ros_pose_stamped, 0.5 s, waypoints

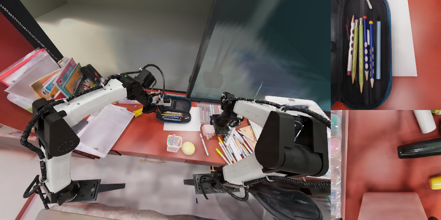R 268 -390 36, -2 1 -100, -100 -2 2, 71. L 339 -60 139, -4 -56 -83, -99 15 -5, 16. Camera 17 -62 637, 55 -6 -83, -5 -100 4
right_pose: {position: {x: 0.2675, y: -0.3898, z: 0.0359}, orientation: {x: 0.715, y: -0.699, z: -0.009, w: 0.003}}
right_gripper: {position: 0.0709}
left_pose: {position: {x: 0.3393, y: -0.0599, z: 0.1391}, orientation: {x: 0.620, y: -0.728, z: 0.208, w: 0.207}}
left_gripper: {position: 0.0159}

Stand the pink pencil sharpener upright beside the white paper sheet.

right_pose: {position: {x: 0.2680, y: -0.3907, z: 0.1178}, orientation: {x: 0.727, y: -0.686, z: -0.003, w: 0.003}}
right_gripper: {position: 0.0940}
left_pose: {position: {x: 0.3391, y: -0.0599, z: 0.1391}, orientation: {x: 0.620, y: -0.728, z: 0.207, w: 0.207}}
left_gripper: {position: 0.0157}
